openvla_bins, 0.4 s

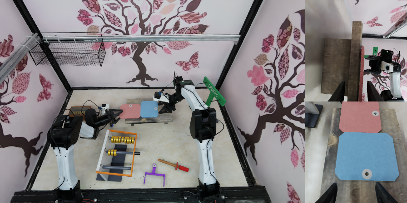R 47 41 962, -69 49 53, -6 -77 63, 61. L -199 74 987, 85 -33 41, 7 -69 -72, 35. Camera 889, 0 -64 -77

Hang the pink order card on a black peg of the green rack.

128 128 128 128 128 128 162 130 125 126 133 130 128 0
